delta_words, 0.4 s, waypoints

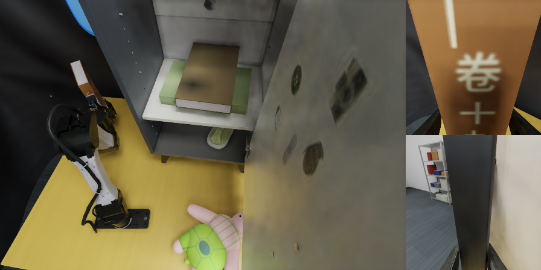R 147 346 16, -90 0 -44, -44 0 90, 28. L -490 706 633, -50 2 86, 86 1 50, 71. Camera 834, -1 84 55, 100 2 0

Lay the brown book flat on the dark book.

R down 3 near 2 tipaway 1 close 28 L right 0 close 13
